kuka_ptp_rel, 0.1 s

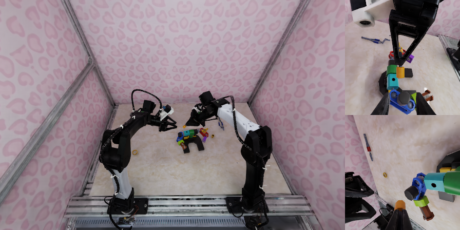R joints 24 115 106 -57 -37 42, 388 -21 189, 5 68 -73, -16 -71 -68, 5. L joints -13 108 82 -32 66 42, 378 59 195, 0 -94 -34, -97 -8 23, 35. Camera -133 67 872, 66 0 -75, -1 -100 -1

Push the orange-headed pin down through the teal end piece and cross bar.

R: PTP_REL {A1 -0.09, A2 -0.15, A3 -0.28, A4 0.38, A5 -0.23, A6 -0.15}
R: GRIP(0.0)
L: PTP_REL {A1 -0.02, A2 0.03, A3 0.04, A4 0.11, A5 -0.05, A6 -0.06}
L: GRIP(34.8)
